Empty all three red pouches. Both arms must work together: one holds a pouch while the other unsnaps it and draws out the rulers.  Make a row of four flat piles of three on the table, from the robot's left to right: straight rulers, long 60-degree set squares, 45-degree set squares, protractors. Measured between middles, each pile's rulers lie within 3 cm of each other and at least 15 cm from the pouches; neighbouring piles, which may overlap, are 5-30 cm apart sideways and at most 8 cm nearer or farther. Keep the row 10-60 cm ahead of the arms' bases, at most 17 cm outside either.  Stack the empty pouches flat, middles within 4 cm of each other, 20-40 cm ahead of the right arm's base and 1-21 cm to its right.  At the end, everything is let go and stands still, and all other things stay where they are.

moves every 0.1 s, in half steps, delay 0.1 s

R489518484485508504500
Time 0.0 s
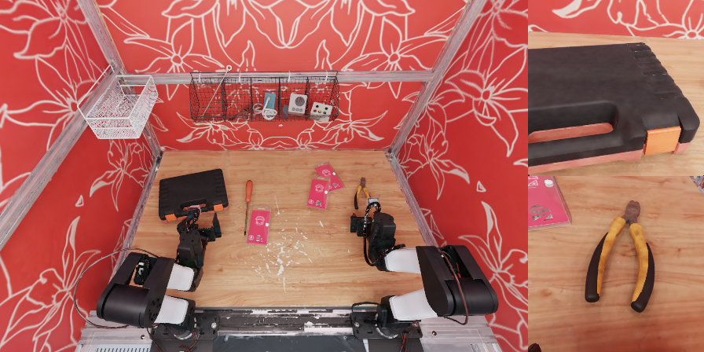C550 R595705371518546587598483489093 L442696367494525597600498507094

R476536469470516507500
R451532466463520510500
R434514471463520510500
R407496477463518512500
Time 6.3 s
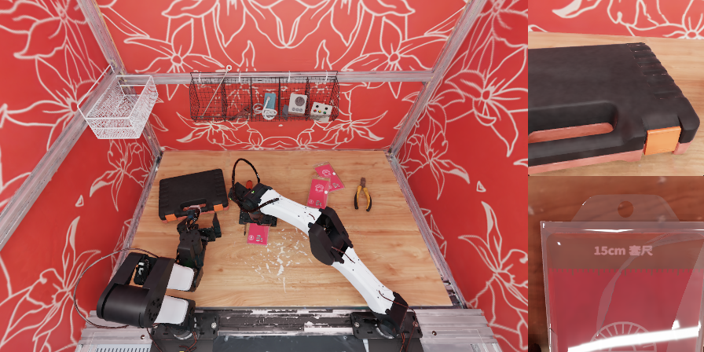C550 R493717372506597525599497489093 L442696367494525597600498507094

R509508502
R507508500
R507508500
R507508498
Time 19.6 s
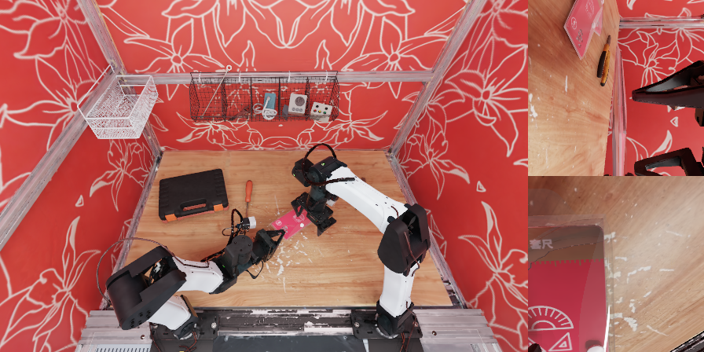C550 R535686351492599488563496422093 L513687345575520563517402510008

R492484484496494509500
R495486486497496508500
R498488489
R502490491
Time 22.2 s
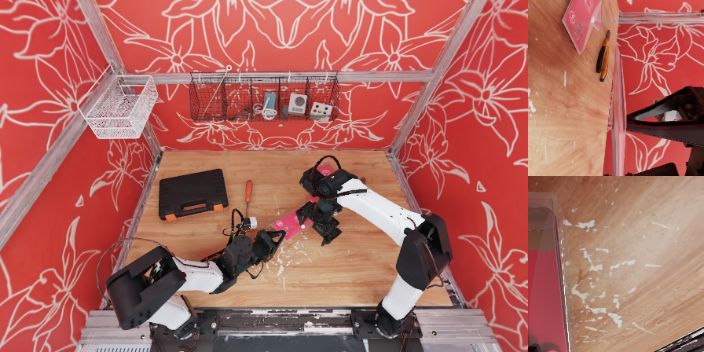C550 R537689343485598489565502424093 L514687344577520561517402510008

R509510482489500494500 L494500508
R509510482489500494500 L495500506
R509510482489500494500 L495500506
R510510483489500494500 L495500506
R509508484491500496500 L494500508
R509508484492500494500 L494498508
R509508484492500494500 L494498508
R510506487492500494500 L494498508
R510506487494500495500 L494498508
R510506487494500495500 L494496508
R508506489494500495500 L496496509
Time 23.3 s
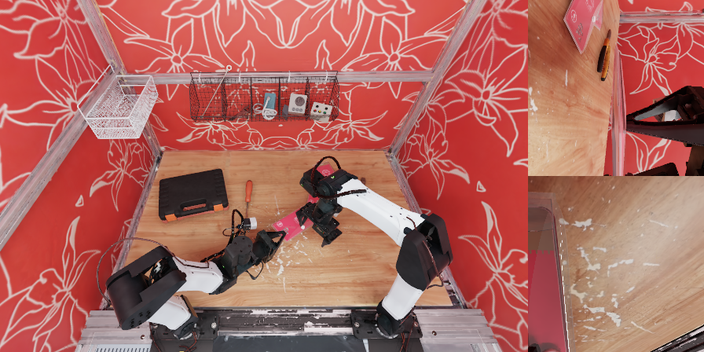C550 R537689343484598488565501424094 L514687344577520561517402511008

R508504489494500495500 L496496509
R507504490494500495500 L496496509
R507502490495500496500 L496494509
R507500490495500496500 L496494509
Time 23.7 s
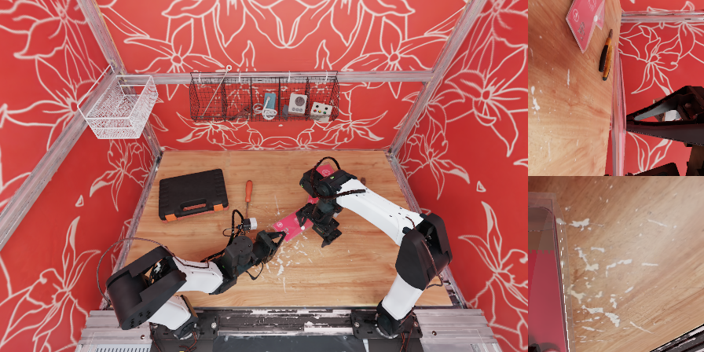C550 R537689343485598487565500424094 L514687343577521560518402511008

R507500490 L496492509
R507500490 L496492509
R507500490 L496492509
R507500490 L496492509
R507500490 L497492508
R507500490 L497492508
R514490485494498495500 L497492508
R519482482490498493500 L497492508
R522470481490498493500 L497494508
R523462480492498494500 L497494508
R524458481492498494500 L495500506
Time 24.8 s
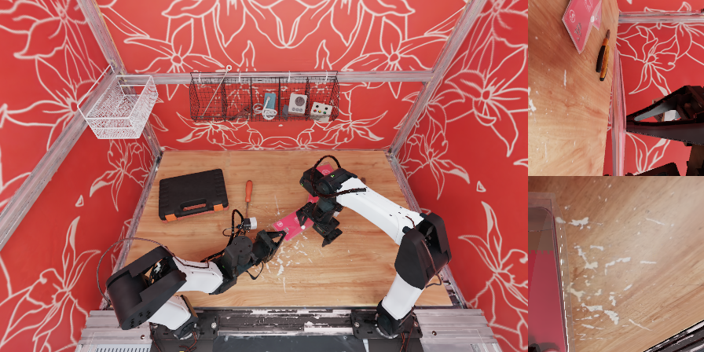C550 R538687343485598487565499424094 L514686344577518561516402509008

R524454481494498495500 L495506506
R522454484495498496500 L494510505496496505493
R520456487497500498500 L494518505495496506493
R517466488 L495520504494498508493
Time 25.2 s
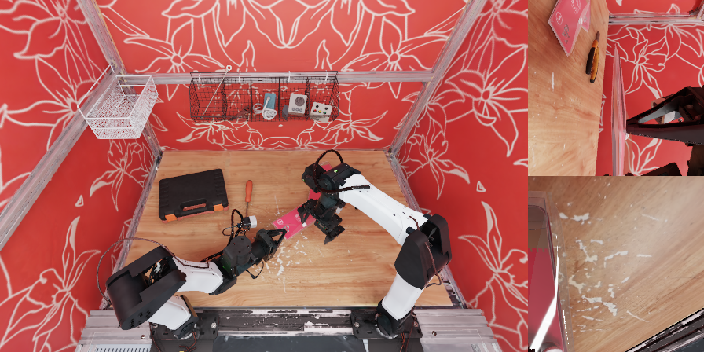C550 R540683340488598482565494424094 L511684348572515568513401508008

R502472507508500503500 L516522479492514507493
R484474535522500511500 L541530448488534509493
R474478551526500515500 L545532444488538509493
R471480556530500517500 L544528448490536507493
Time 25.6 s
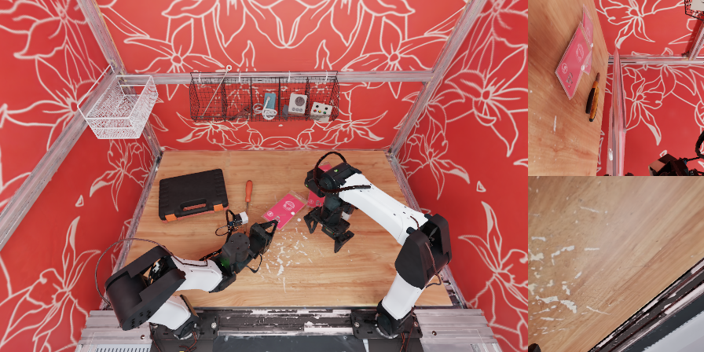C550 R544682334494596472565482426094 L508684351565516574514401509008

R468480559531500518500 L538520456492532504493
R470484557530500517500 L532512464494530501493
R472488551528500516500 L526508469496526499493
R475494546525500514500 L521504476497520498493
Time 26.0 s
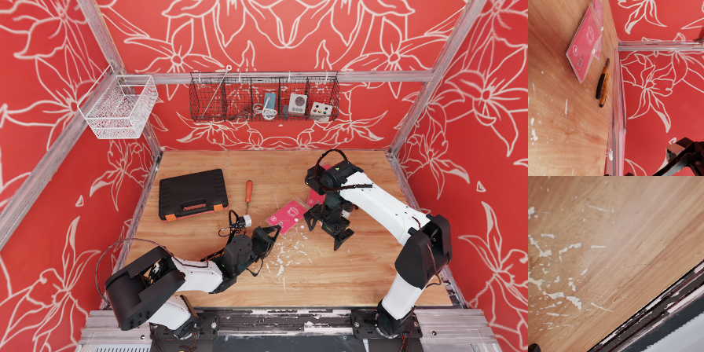C550 R544680336493596475565485425094 L510686348569519570517402510008

R477496540522500514500 L517504480498516499493
R479496534519500512500 L510502487498512499493
R482496527516500509500 L507502490500508500493
R486496519511500508500 L504504495
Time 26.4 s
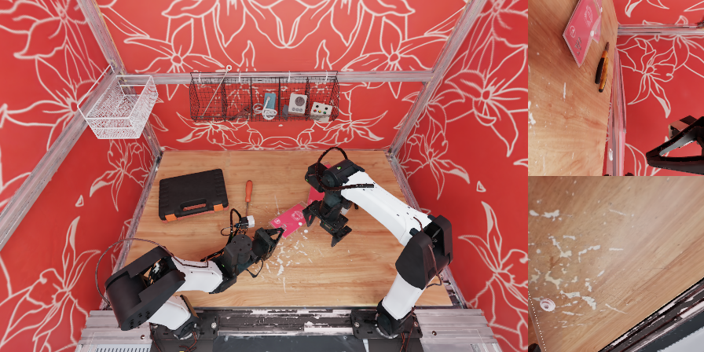C550 R542680340489598482565493425094 L513686346575519564516402510008

R492498511506500505500
R496500505 L496502502
L496500502
hold
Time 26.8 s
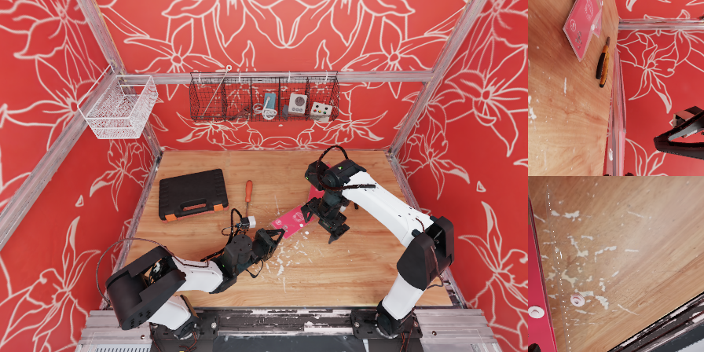C550 R540680341487598485566498424094 L513686345575520563517402510008

hold
hold
hold
hold
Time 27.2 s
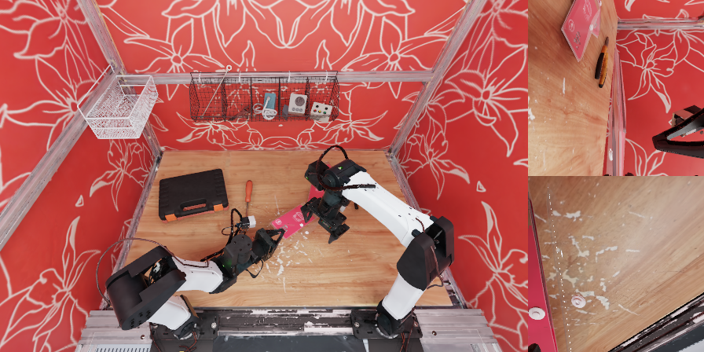C550 R540680341487598485566498425094 L513686345575519563517402510008

hold
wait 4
R483496522516504509460 L500500500500500500508
R466490545531508518460
R453470560555512534460 L503498500
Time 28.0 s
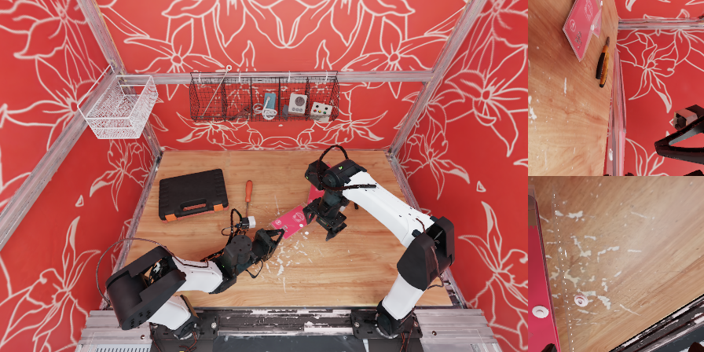C550 R539679343484598490565503424055 L513686345575519563517402510009

R445454564568514543464 L505494496503504500500
R442436564582514551473 L500488500507506498500
R434422565590514557490 L496482505510506497500
R435416566594514561500 L486476512514506495500
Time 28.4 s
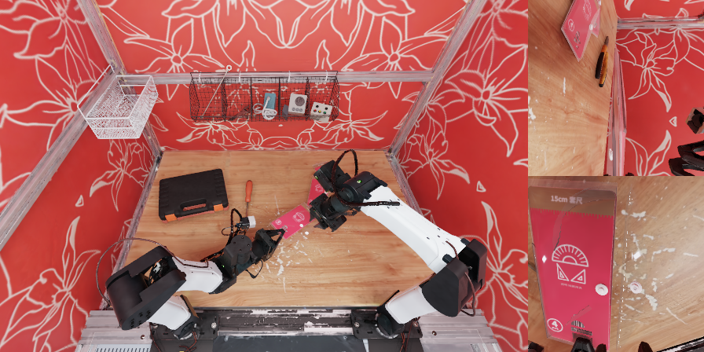C550 R535672347464590523557541429019 L513686345576518562517402508009

R437408568596516565500 L476470522516504495500
R444406561598516566500 L471464526518504496500
R452402551598516566500 L472460524521506496500
R460424537586514559500 L473458522522508494500
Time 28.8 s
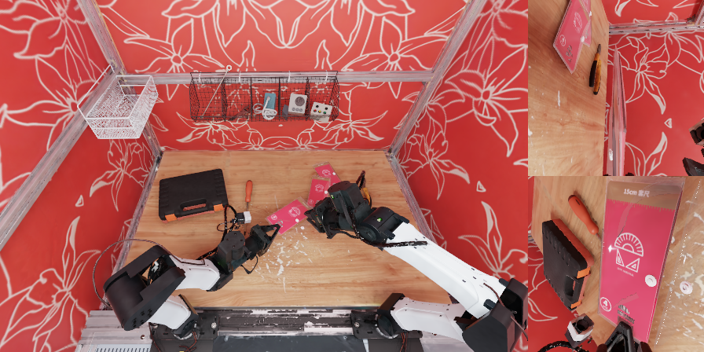C550 R531667349447566553541575448019 L508683349576514564516401503009

R467440528573512552500 L472460521522508494500
R473456522554508541500 L473462520521508496500
R477464518539506532500 L474462521521508496500
R482454517529504524500 L473464522520506497500
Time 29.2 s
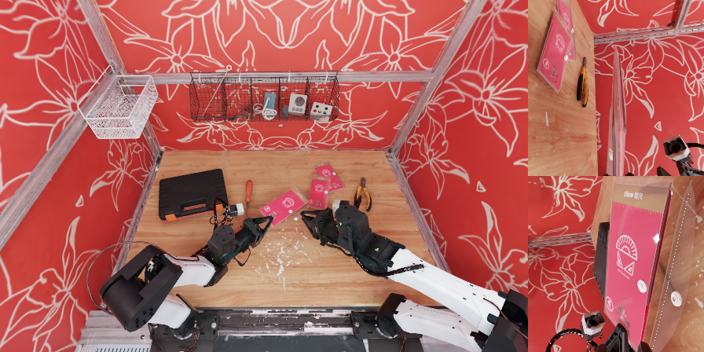C550 R528668350440538570525592471019 L502678355576506565514401492009

R485454514522502521500 L471466526518504496500
R487462510518502516500 L475474524515504496500
R490472507513502512500 L480480523511502498500
R491478506510502510500 L492488514508504499500
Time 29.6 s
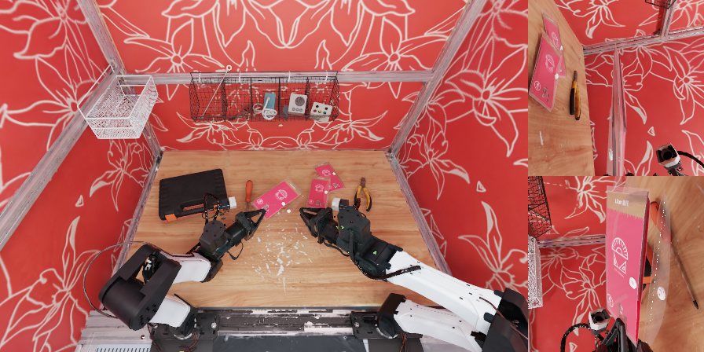C550 R527665351439531573521595477019 L496675359575500566513402486009

R492480504508500509500 L500488507506504499500
R492484504507500508500 L504488505
R495488504505500506500 L504490505
R496492502 L502490507
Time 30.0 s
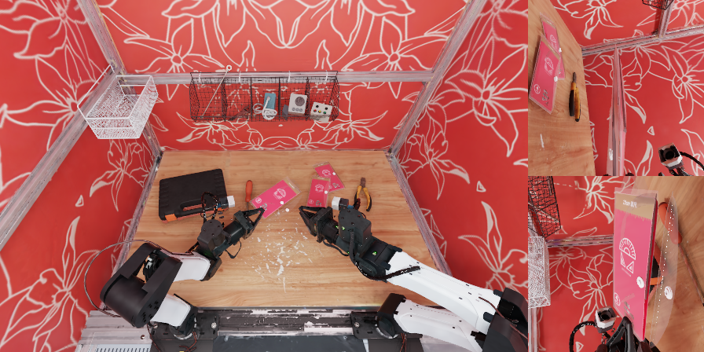C550 R526662352438527574518596480019 L496675359576500565513402485009

L502490507
L502490507
R499506502 L502490507
R500506500 L502492504
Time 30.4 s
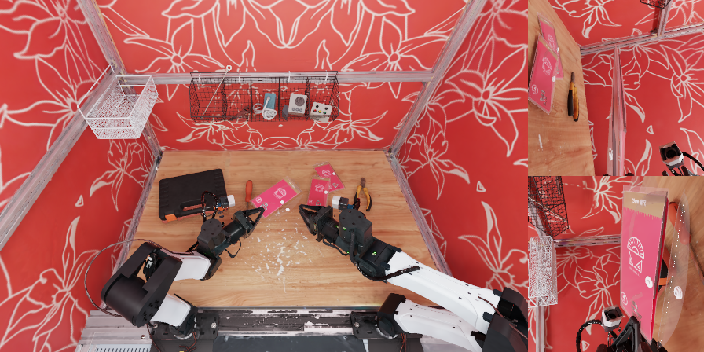C550 R526661352438525574516597481019 L497674359576499564512402484009

R500506500
hold
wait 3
R490472513514500511500
R481442526530498523500
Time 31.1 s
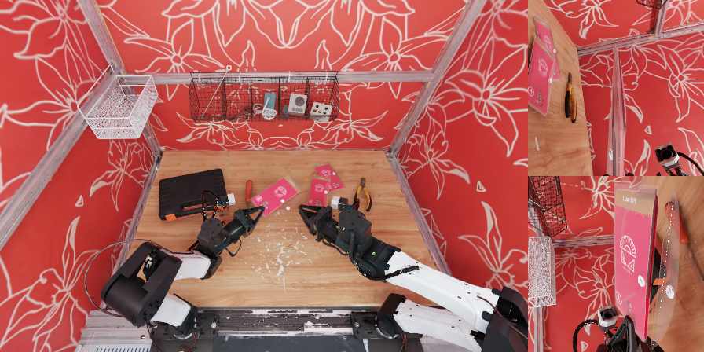C550 R526662352438525574516597481019 L497673360577498564512402483009

R477474550530500523500
R477512568527502518500
R483534562517504508500
R488528549514502505500
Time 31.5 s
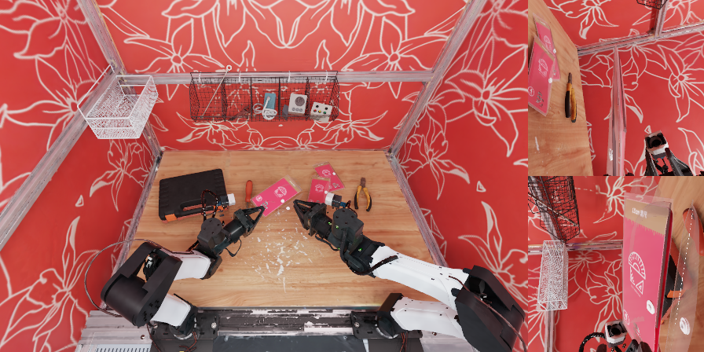C550 R522669361439518577511598486019 L497673360577498564512402483009

R494480525518500509500
R496458515520498510500
R498466506518498509500
R498484506514498505500
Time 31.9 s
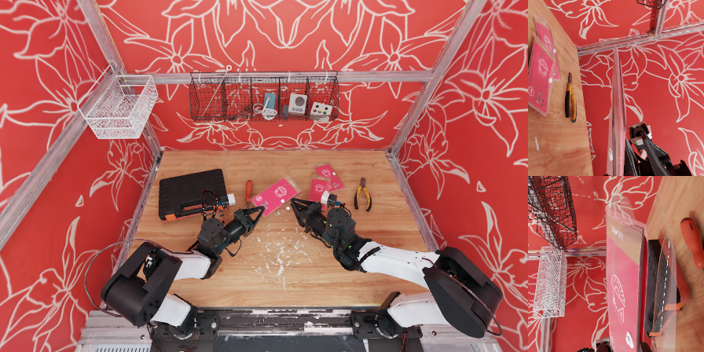C550 R521668364438511578507599491019 L497673360577498564512402483009

R498508506509498502500
R497522508504498498500
R497524510 L500504500502500504500
R496518512502500497500 L500508500504500508500
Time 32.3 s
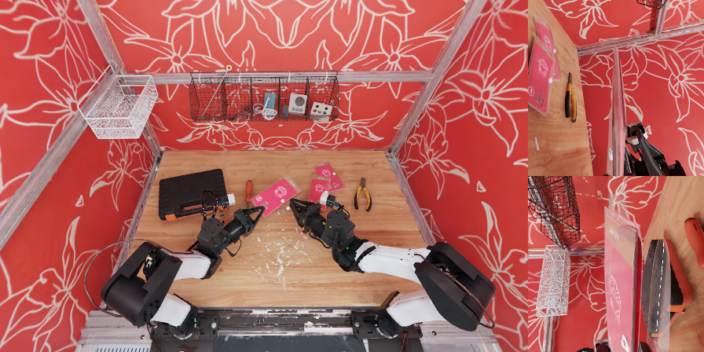C550 R520672365438511578507599491019 L497673360577498564512402483009

R498506509 L500504500512500514500
R499498504 L501496498520500517500
R500492503 L501490498523500520500
R500492503 L501484496527500520500
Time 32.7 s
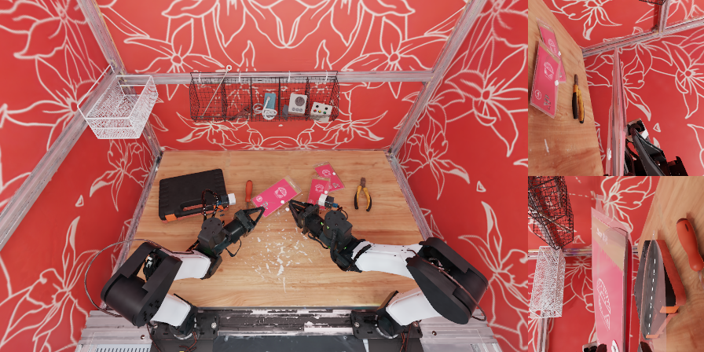C550 R520674365438512578507599491019 L497674360577500564520405477009

R500494503 L502480494529500522500
R500494503 L502478494532500521500
R500496503 L503476492528500516500
R500496503 L507474490525502514500
